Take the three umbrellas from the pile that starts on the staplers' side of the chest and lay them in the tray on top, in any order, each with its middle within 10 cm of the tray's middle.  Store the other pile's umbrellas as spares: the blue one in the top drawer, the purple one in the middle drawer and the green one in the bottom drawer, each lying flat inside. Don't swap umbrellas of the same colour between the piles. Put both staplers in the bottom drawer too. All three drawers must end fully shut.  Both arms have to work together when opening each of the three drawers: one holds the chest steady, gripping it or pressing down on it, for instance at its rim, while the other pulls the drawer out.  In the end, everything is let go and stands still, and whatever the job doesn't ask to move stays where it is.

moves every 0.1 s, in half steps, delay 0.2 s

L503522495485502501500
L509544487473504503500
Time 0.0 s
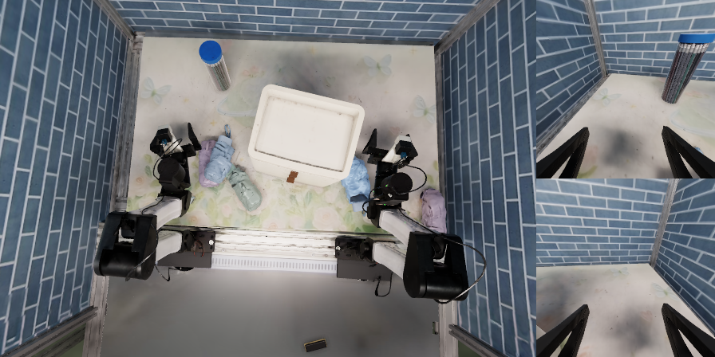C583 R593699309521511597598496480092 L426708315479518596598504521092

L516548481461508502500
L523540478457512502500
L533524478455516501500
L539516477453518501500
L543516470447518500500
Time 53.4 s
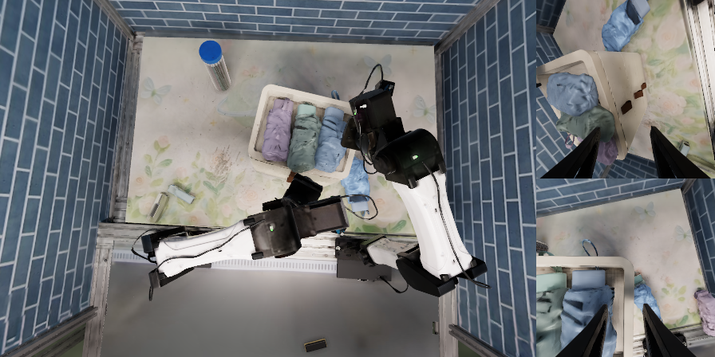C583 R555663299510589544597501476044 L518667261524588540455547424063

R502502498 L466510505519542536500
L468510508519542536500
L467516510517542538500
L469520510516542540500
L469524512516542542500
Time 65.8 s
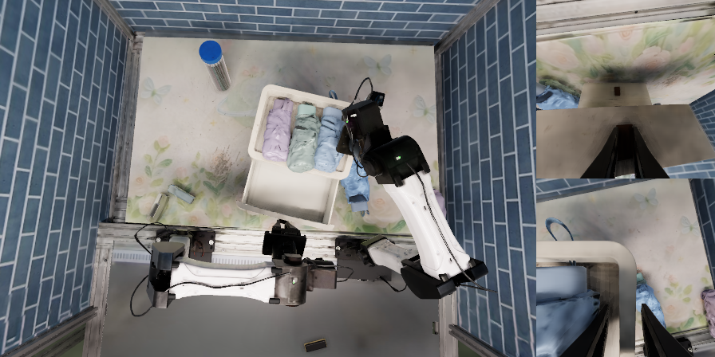C583 R556675298511590542597500475040 L507687242499585552401491512018

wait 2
R504494493496502497500 L500498500498498498514
R507488483493502495500 L500498500500498498513
R510466482491502494500 L499498496500498498510
R509440484491500494500 L497506493
R503422495498498498500 L498512487501502504512
R500424500500494498500 L497514483501504506512
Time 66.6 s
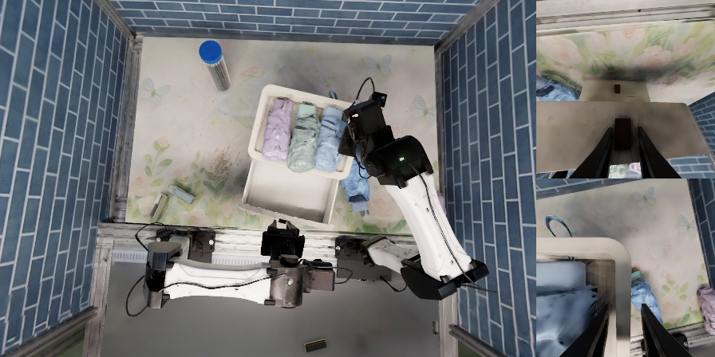C583 R556671297511591541597499475040 L506685242501585553401495510031

R503458495496494497500 L496516487501504506506
R513478478495490495500 L496518491500504508511
R524494460493486495500 L495518495498502510511
R533506439493484495511 L499516496498502510508
R544514425493484496511 L498516498498504510500
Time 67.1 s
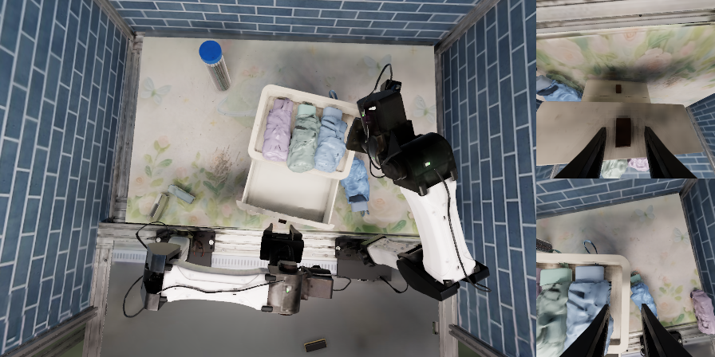C583 R556659297508589545598501479040 L506684240503584554401497510051

R541520427493486496506 L501516496498504508500
R535532436491484496512 L501516496498504508500
R529546445490482498512 L501516496498504508500
R526552450490482498506 L501516496498504508500
R525554456492484500510 L500516498498504508500
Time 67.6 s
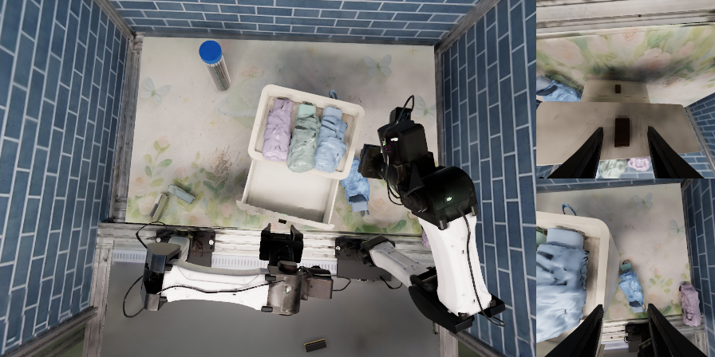C583 R565664281507591540599497489062 L506684240502584554401496510056

R522554462494484501510 L500516498498504508500
R521558465494484501506 L500516498498504508500
R518564471492484500511 L500516498498504508500
R513568474491484502511 L500516498498504508500
R510570480491486502506 L502514498498504508500
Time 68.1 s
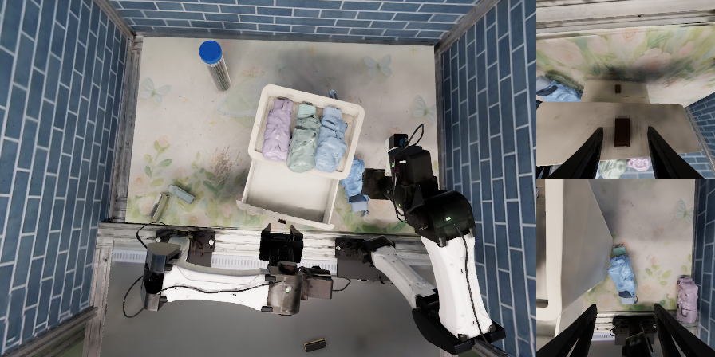C583 R572677270505594535600496497077 L505684240502584554401496510056

R500572488487486504507 L503512496499502506500
R495568497487488504507 L505512497
R491562504487490504500 L505512497
R493548507491492502500 L505512497
R491538506491494502500 L505512497
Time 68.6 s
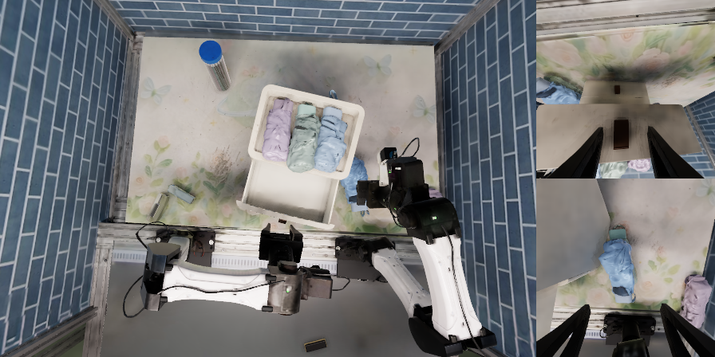C583 R574692265502597526600496504089 L505685240501584554401495511056

R491534506492496500500 L505512497
R491532504490496500500 L502510498
R493530503490498500500 L502506498
R494526501492498500500
R492524498492496500500
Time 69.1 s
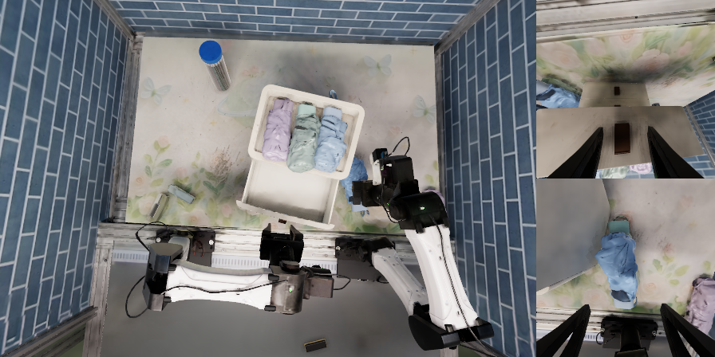C583 R573698266503598522600496506089 L505686240500584554401493511056

R492518498492496500500
R493518496492496500500
R495518495492498500500
R495518493492498500500
R495514495492498500500
